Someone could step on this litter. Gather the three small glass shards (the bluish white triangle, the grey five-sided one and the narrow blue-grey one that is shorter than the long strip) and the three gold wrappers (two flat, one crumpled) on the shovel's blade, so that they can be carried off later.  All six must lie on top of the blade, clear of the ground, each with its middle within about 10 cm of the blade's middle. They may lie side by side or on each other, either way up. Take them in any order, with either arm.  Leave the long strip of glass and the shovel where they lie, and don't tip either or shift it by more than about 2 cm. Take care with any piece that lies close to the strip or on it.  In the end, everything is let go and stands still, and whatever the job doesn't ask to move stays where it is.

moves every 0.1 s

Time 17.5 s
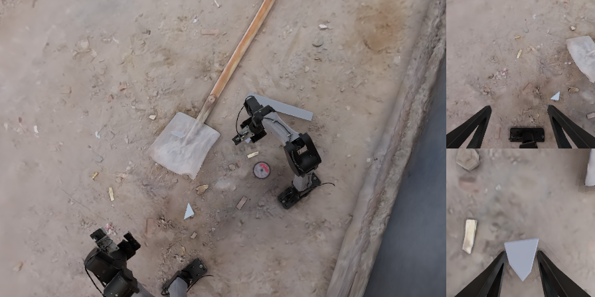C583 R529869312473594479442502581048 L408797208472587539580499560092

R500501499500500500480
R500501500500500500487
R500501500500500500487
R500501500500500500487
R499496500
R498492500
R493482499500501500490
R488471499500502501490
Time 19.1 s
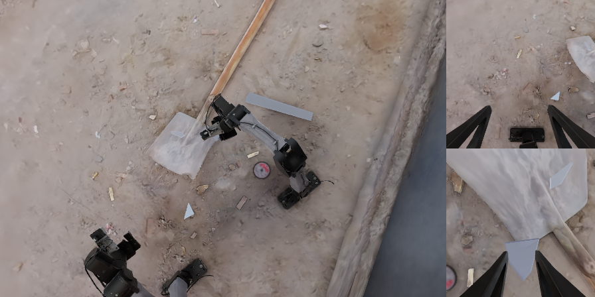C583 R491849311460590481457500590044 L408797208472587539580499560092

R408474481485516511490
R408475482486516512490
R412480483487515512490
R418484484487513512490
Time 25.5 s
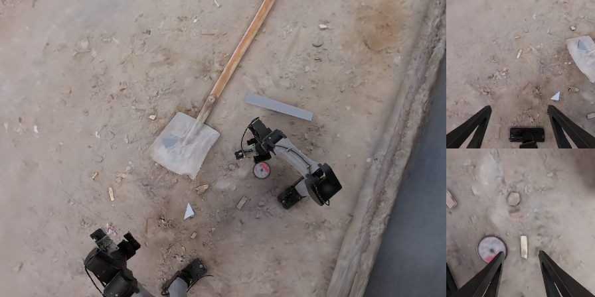C583 R533858289469594484467506594057 L408797208472587539580499560092

R509514506506496500500
R505507505505497500500
R504504504504497500500
R503502503503498500500
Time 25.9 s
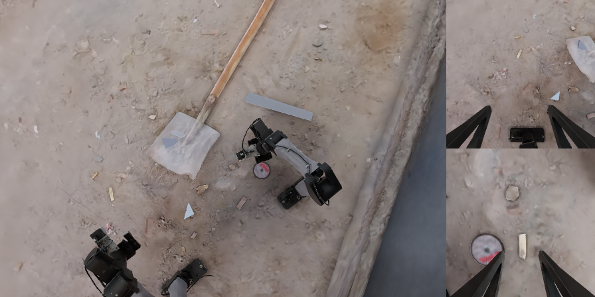C583 R534860290469594485465503594057 L408797208472587539580499560092

R503502502503498500500
R503502502
R504502501
R503501501
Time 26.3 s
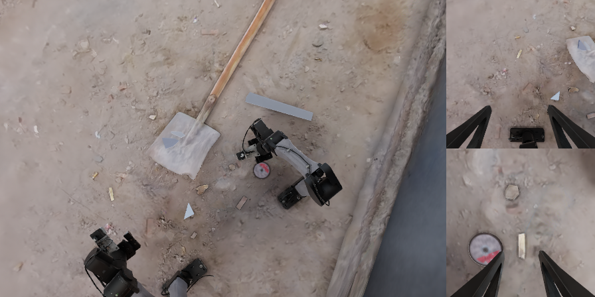C583 R534861291469594487464501593057 L408797208472587539580499560092

R502501501
hold
hold
hold
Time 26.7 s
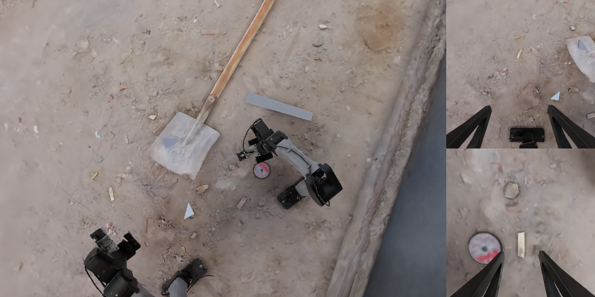C583 R534861291469594487464501593057 L408797208472587539580499560092

hold
R501507500499501500479
R502513500499501500479
R502518500499501500488
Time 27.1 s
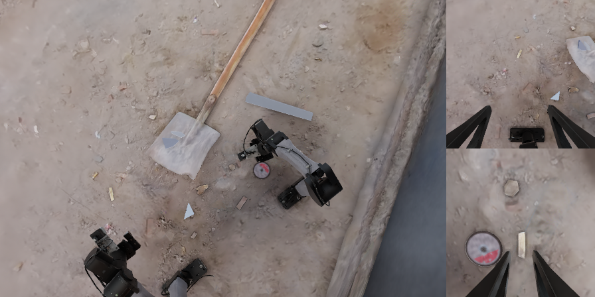C583 R535863291469594488465500593036 L408797208472587539580499560092

R501519501
R499518502
R498517502
R498514501
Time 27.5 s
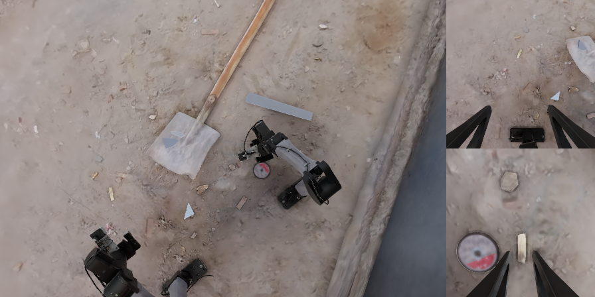C583 R535867291468594489465500594036 L408797208472587539580499560092

R499512500
R499510500
R499509499
R500508499
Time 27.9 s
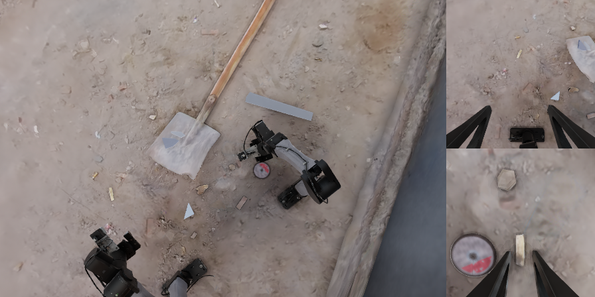C583 R535868292468594489465499594036 L408797208472587539580499560092

R500508498497500498500
R501507497497500498500
R501507497497500498500
R500504498
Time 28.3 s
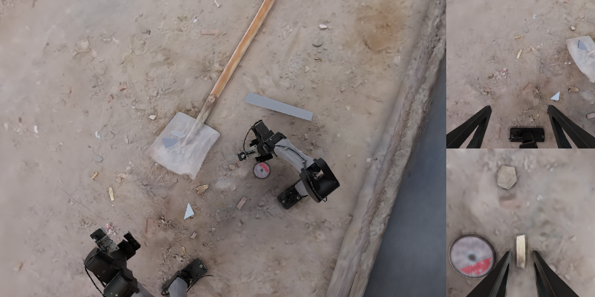C583 R535869291469594488465501594036 L408797208472587539580499560092

R499502499
hold
hold
hold
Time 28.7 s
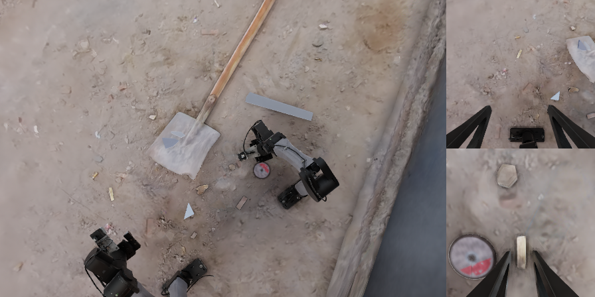C583 R535870291469594487465501594036 L408797208472587539580499560092

R499501500500500500464
R499501500500500500464
R501501499499501500486
R501501499500501500488
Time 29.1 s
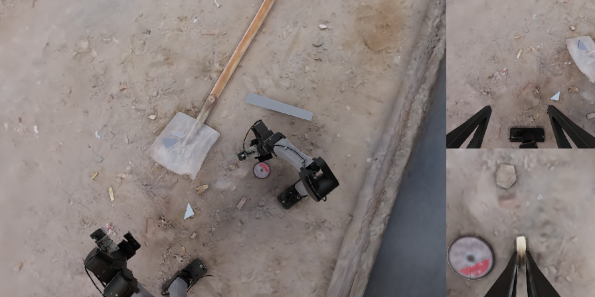C583 R535870292469594488465501594013 L408797208472587539580499560092

R501501499500501500488
R500501499499500500488
R500497499
R499493499
R495482500
R492472500498500500490
R482460503496501501490
R475454501494501501490
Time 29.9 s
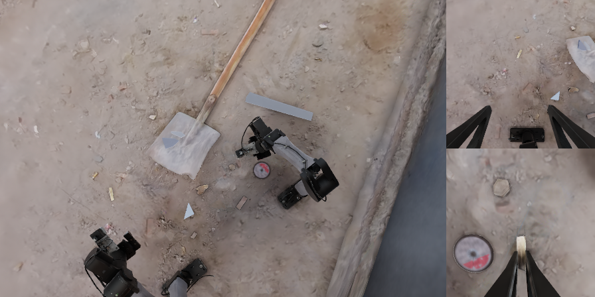C583 R532862295468594489465499594013 L408797208472587539580499560092

R461455499491501501490
R451462497487501500490
R439470497484501500490
R431474498483502500490
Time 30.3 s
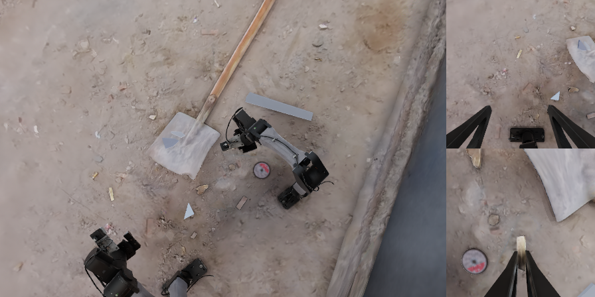C583 R513852300467593483464504593013 L408797208472587539580499560092

R427478499482503501490
R426481499482503501490
R434487497482503500490
R442492495482502500490
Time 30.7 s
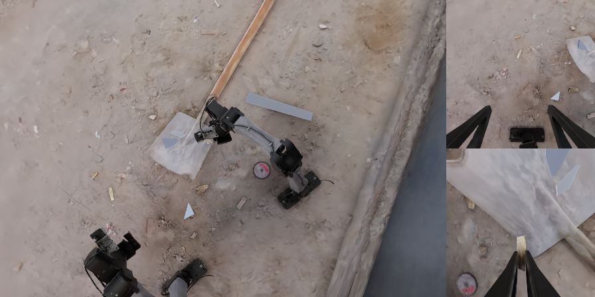C583 R488848305463589473464513593013 L408797208472587539580499560092

R457499491483502499490
R468504489484501498490
R480507487485501498490
R486507486487501499490
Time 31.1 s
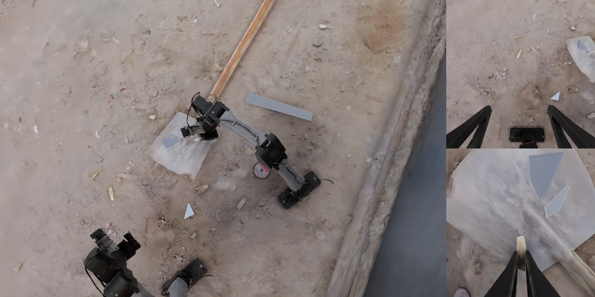C583 R476852307463586465466523591013 L408797208472587539580499560092

R492505486490500499490
R493502487493500500490
R492499489494500501490
R493498489495499501490
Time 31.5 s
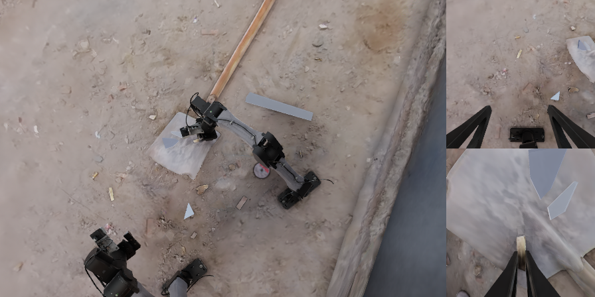C583 R476855306464585462467527591013 L408797208472587539580499560092

R493499490496499501490
R493499491496499501490
R493497491496499501490
R494496492496499501490
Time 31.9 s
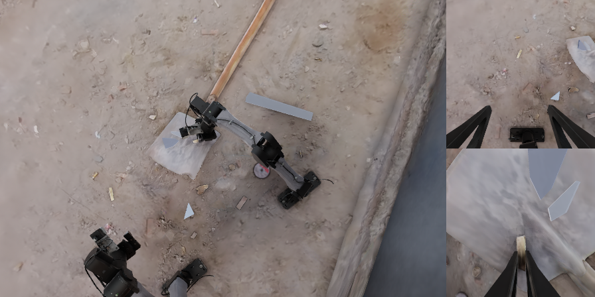C583 R475856306464585461467527590013 L408797208472587539580499560092

R495496491496499501490
R496495490496499501490
R496495490496499501490
R497496491497500500490
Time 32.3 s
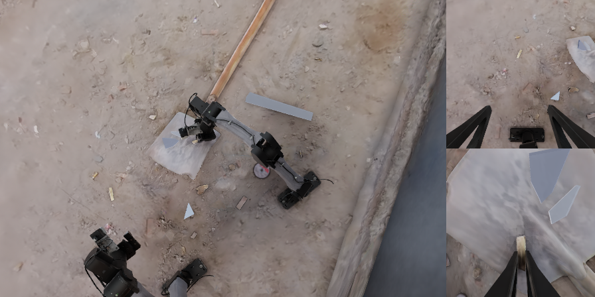C583 R474855305463584460466528590013 L408797208472587539580499560092

R498497493
R500499496
hold
hold
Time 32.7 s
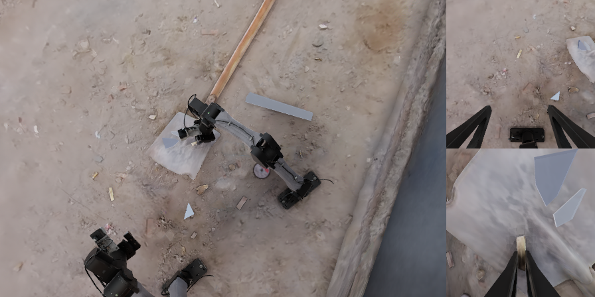C583 R473855303464583458466530589013 L408797208472587539580499560092

hold
hold
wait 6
R500500502500500501518 L498501502500500500460
R500500502500500501518 L497502504500500500460
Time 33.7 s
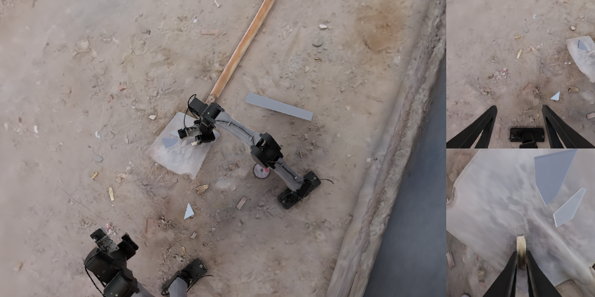C583 R474855303464583458466530589022 L408797208472587539580499560064

R500500501500500501515 L492509510500502500463
L487516515500503500483
R502496501 L480530524500506500491
R503493501 L476540531500508500500
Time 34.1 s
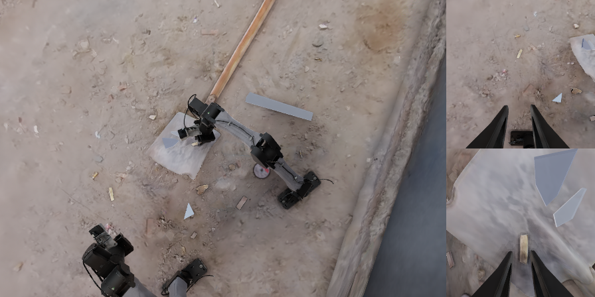C583 R474855303464583458466530589029 L405803211474589538581499559037

R510483501502504498500 L471550539501511501500
R517473502503509496500 L468554544503513502500
R534458504506517494500 L467557549504515503500
R548443508509523493500 L466557551505516504500
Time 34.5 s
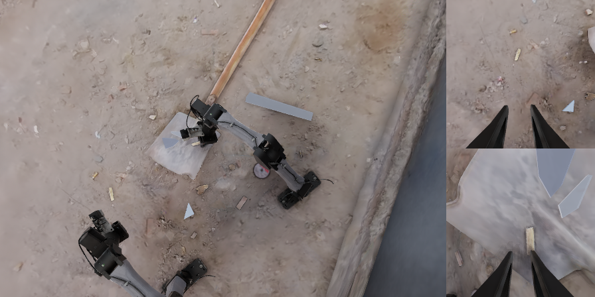C583 R479851301466585460475533591029 L396823221480591537586498551037

R562434515513530493500 L465557553506517505500
R568433521516534493500 L466558552506517505500
R575443522517539493500 L467556551506517505500
R578450521516542492500 L470555549506516504500
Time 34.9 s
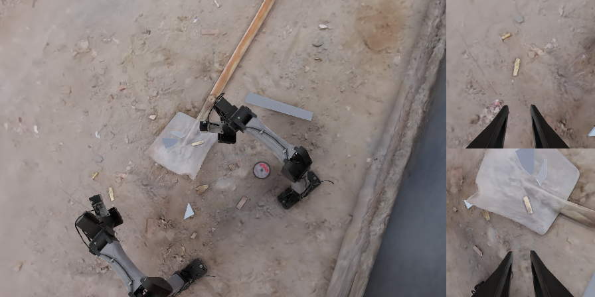C583 R500831304462591481507523597029 L385843233484590540592498540037

R581454521516544494500 L474548545506515504500
R581454522516545495500 L476541542506514504500
R583456520516544497500 L480526537507513504500
R583458517515542498500 L482515534508511505500
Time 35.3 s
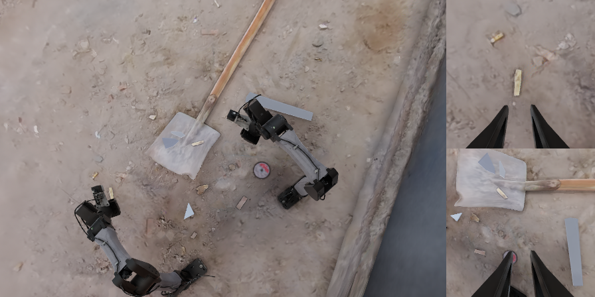C583 R524816309461592510547510587029 L379860242488590542595498530037

R579465514513538499500 L488506527507509504500
R574471512512535500500 L492503521505507503500
R561481510510529500500 L496501516504505502500
R550488507508524500500 L498500513504504501500
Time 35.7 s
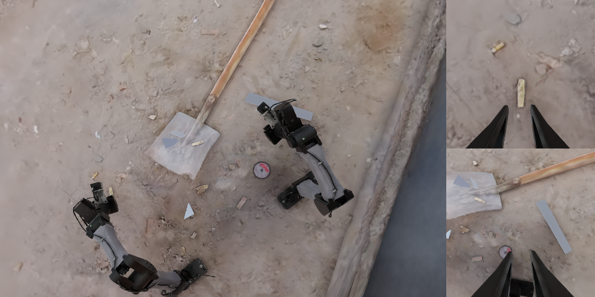C583 R544806312466589531573505568029 L376861245487589545596500527037

R535493505506515500500 L500500511503504500500
R526496505505510499500 L501500511503504500500
R516497503505506498500 L501501510502504499500
R510497502505503498500 L501501510502503499500
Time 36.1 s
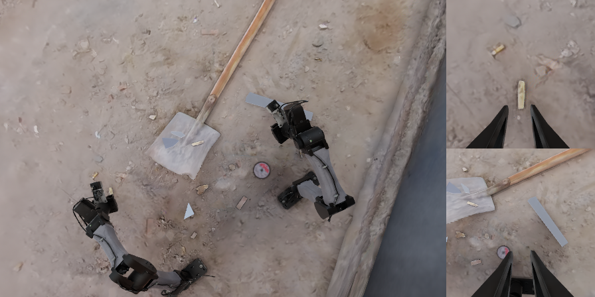C583 R550806313468588535579505561029 L376861246488588546597500526037

R508497501505502498500 L501501508502503499500
R508496501505502498500 L503500505
R508496501505502498500 L501499503
R508496501505502498500
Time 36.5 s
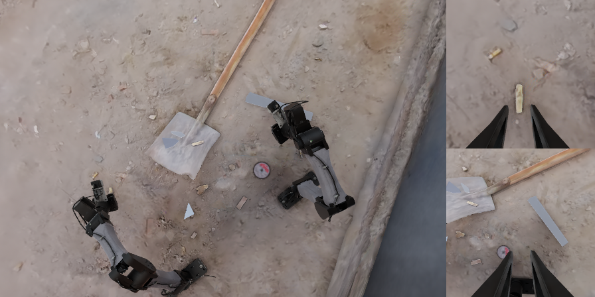C583 R551806312468588535579505561029 L376861248489587547597499523037

R507496502505502498500
R505497503504502499500
R503498504503501499500
R501499505
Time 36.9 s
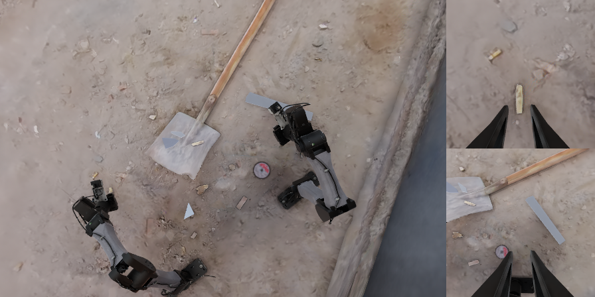C583 R552805312470588537580502560029 L376861248489587548597499523037

R499498505
R498498504
R498499502
hold
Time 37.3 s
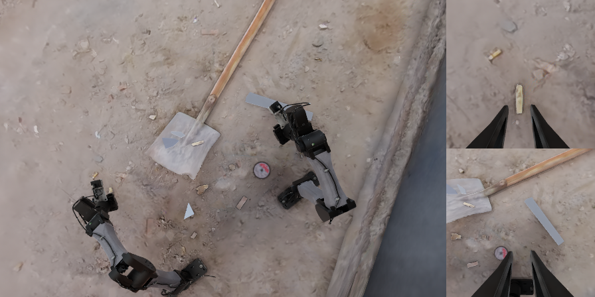C583 R552805313470587539580501559029 L376861248489587548597499523037

hold
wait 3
L500508500
L499515501
L498520502
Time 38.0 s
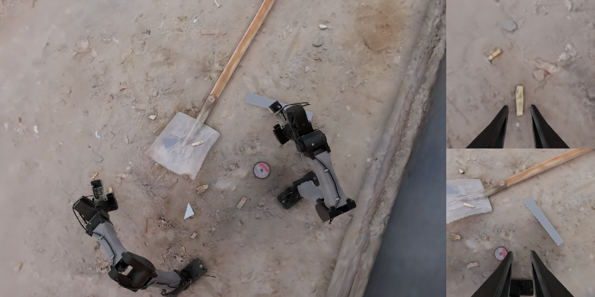C583 R552805313470587539580501559029 L376863248489587548597499523037

L499522502
L501520500
L502518499
L504516498
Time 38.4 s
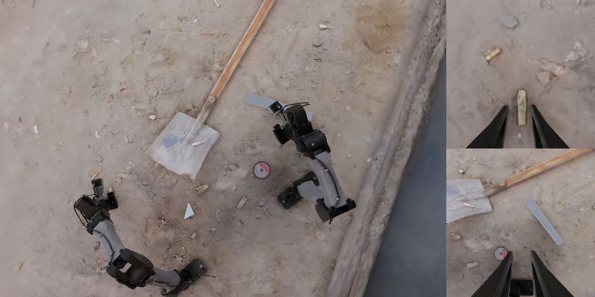C583 R552805313470587539580501559029 L375867250489587548597500523037

L504515497
L505514496
L505513496
L505512495
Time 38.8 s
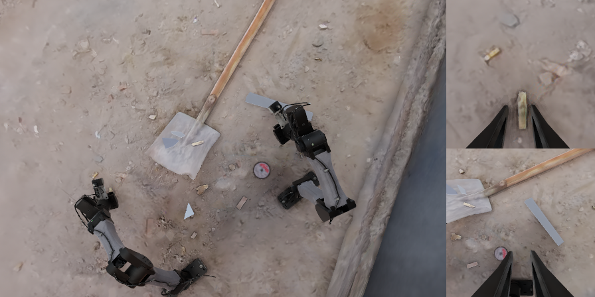C583 R552805313470587539580501559029 L374868250488587549597500523037

L505511495
L506510495
L506510495
L506510495
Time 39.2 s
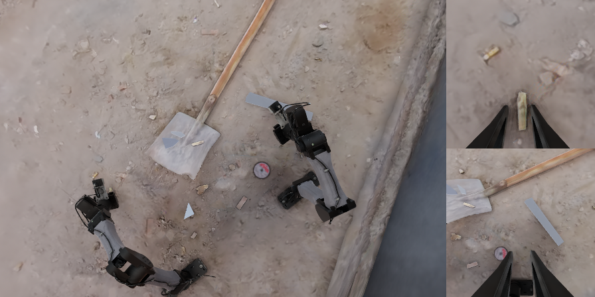C583 R552805313470587539580501559029 L375869249489587548597500523037

L505508496
L503504498
L502503498
L502502498
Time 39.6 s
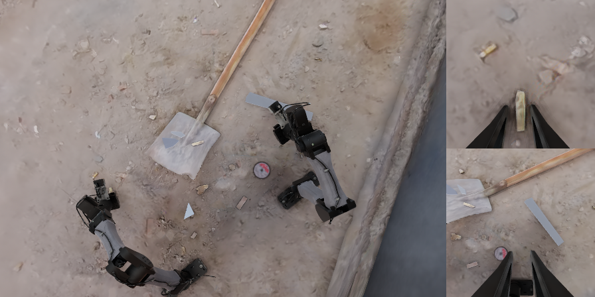C583 R552805313470587539580501559029 L375870249489587549597500523037

L502503497
L502502497
L502502497
L502502497
L502502497
L502502497
L502502497
L502502497
L502502497499499500463
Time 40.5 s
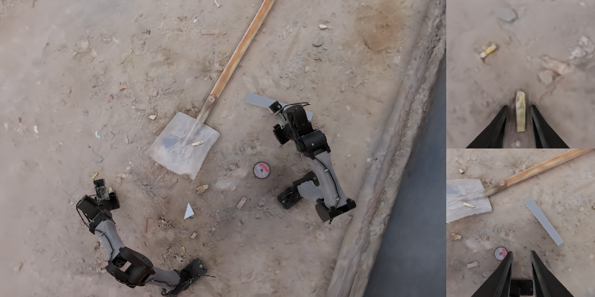C583 R552805313470587539580501559029 L375870249488587549597500523026

L502502497499499499463
L503502498499499499485
L503501498499499499487
L503501498499499499487
L503502498499499499487
L503501498
L503501498
L503501498
L503501498
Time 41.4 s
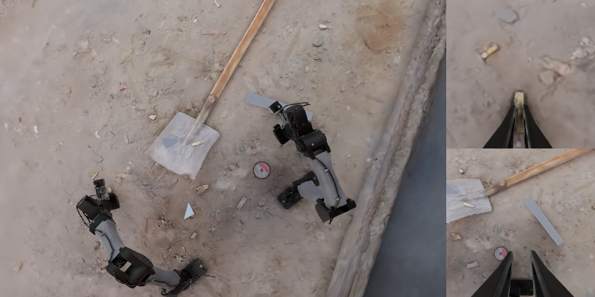C583 R552805313470587539580501559029 L375870250488586549597501523014

L502497498
L502493498
L502487498
L502482498
L502475498
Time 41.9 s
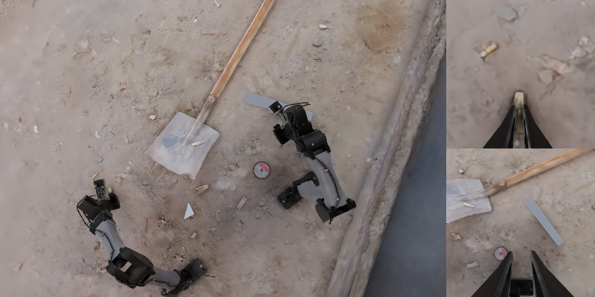C583 R552805313470587539580501559029 L376870249489587548597500524014

L500468499
L497465501
L493463504502500503490
L490463507504500505490
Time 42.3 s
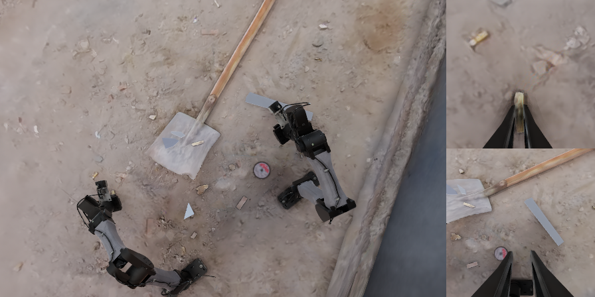C583 R552805313470587539580501559029 L379870246494590543597495524014

L487463510506500507490
L485463512507500508490
L484463513507500508490
L484463513507500508490
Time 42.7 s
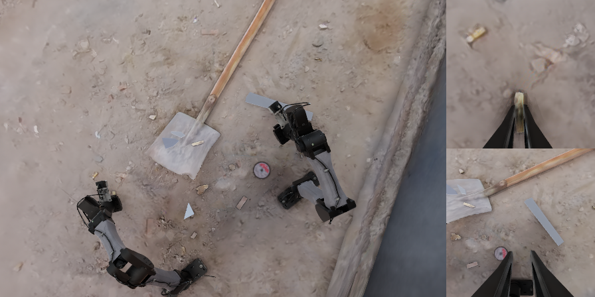C583 R552805313470587539580501559029 L380870245495591542597494524014

L484463513507500508490
L485466513507500508490
L488475510506500506490
L493488505503500504490
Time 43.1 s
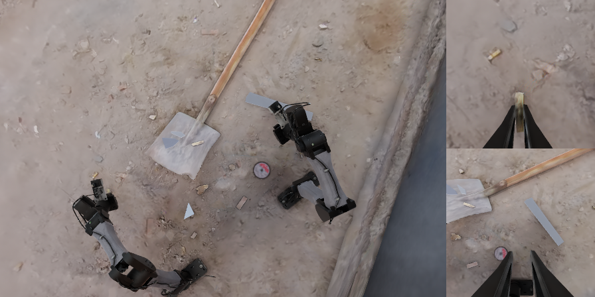C583 R552805313470587539580501559029 L376860248489588547597499524014

L497500502
L498504500
L498503501
L498503501
L498503501
L499503501
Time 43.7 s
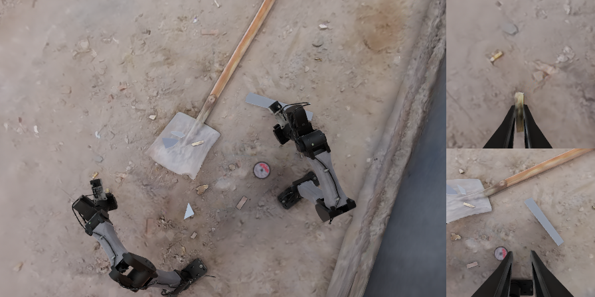C583 R552805313470587539580501559029 L376860249488587547597500524014

L499504500
L500504499
L501504499
L501505498
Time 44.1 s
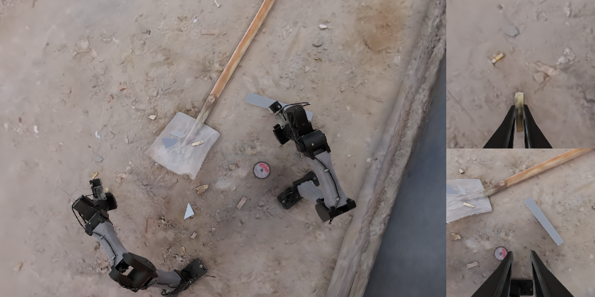C583 R552805313470587539580501559029 L375859249488587548597501524014

L502505498
L503501499
L504498499
L509489502
L515480504499502499490
L528468511498504498490
L538456515498506499490
L551448523498509500490
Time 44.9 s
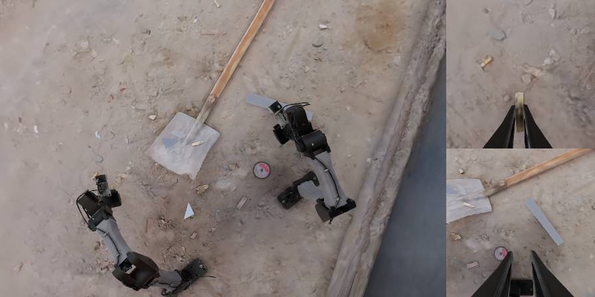C583 R552805313470587539580501559029 L383855254491588546598500518014

L561448525497511500490
L571456527495514499490
L576465526493515498490
L578471524492516498490
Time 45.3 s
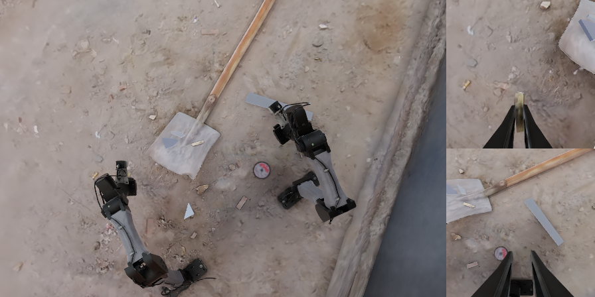C583 R552805313470587539580501559029 L405843266498589546600502499014

L578473523492516498490
L577478523492517498490
L576486522491517497490
L576500522489518496490
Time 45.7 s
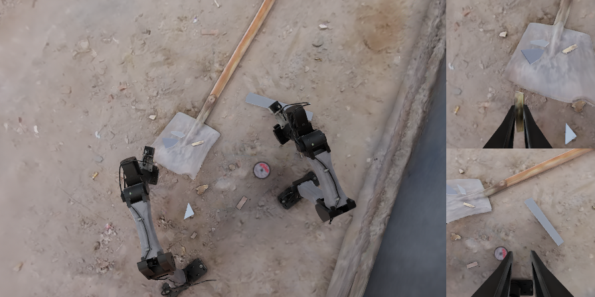C583 R552805313470587539580501559029 L431832279507589546597504477014

L576509521487518496490
L572516519487518496490
L569518517489517496490
L558526511490516497490
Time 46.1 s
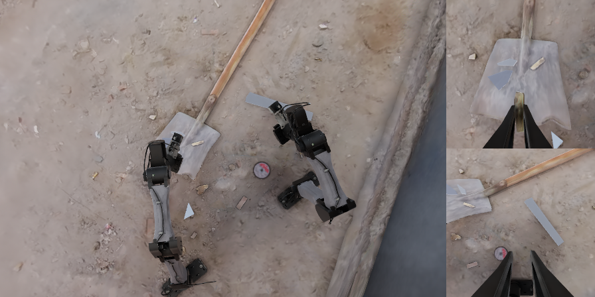C583 R552805313470587539580501559029 L455834290516591539591502458014

L550532507490515496490
L537536502491514496490
L529536501493513496490
L521531498494510497490
